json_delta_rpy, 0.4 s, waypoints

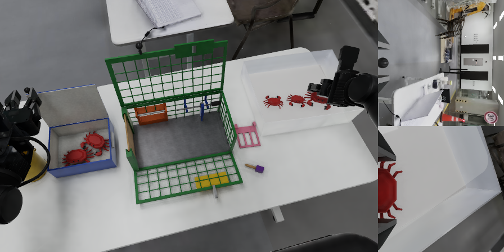R 593 -536 46, 47 -28 -83, -50 -86 0, 75. L 664 378 248, 98 -5 -18, -5 -100 0, 36. Camera 153 62 863, 46 -11 -88, -24 -97 0

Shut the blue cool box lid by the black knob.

{"right": {"position": {"x": -15.5, "y": 50.2, "z": 72.3}, "rotation": {"roll": 2.8, "pitch": 2.9, "yaw": 5.2}, "grip": 0.18}, "left": {"position": {"x": 21.4, "y": -1.4, "z": -2.7}, "rotation": {"roll": 0.0, "pitch": 0.1, "yaw": 0.0}, "grip": 0.00}}
